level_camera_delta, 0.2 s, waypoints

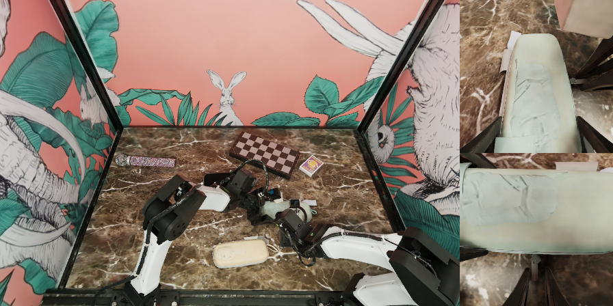R 216 877 358, 2 85 53, 100 -2 -1, 18. L 155 868 429, 82 58 -2, -2 -1 -100, 80. Camera 895, 0 78 63, 100 0 0

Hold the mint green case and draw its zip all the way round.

R498494502501500502482 L500500500500500500491
